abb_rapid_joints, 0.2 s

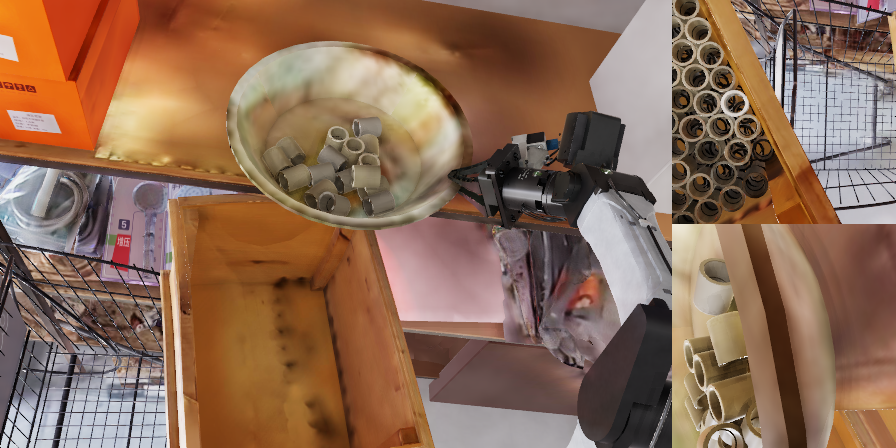R joints -14 111 92 -36 -44 42, 490 -317 77, 57 57 -59, -38 -46 -80, 14. L joints 12 78 97 -85 7 12, 275 347 190, 43 -3 -90, -4 -100 2, 92. Camera 5 15 720, 53 -19 -83, -10 -98 16
T_ROB_R: MoveAbsJ [-14.3,110.8,91.9,-36.3,-43.5,42.0], vmax, fine, tool0;
T_ROB_R: g_MoveTo 14.4;
T_ROB_L: MoveAbsJ [11.7,78.0,97.4,-84.8,6.8,12.2], vmax, fine, tool0;
T_ROB_L: g_MoveTo 92.2;

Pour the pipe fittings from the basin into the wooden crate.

T_ROB_R: MoveAbsJ [-14.3,111.2,92.3,-36.8,-42.7,41.5], vmax, fine, tool0;
T_ROB_R: g_MoveTo 0.0;
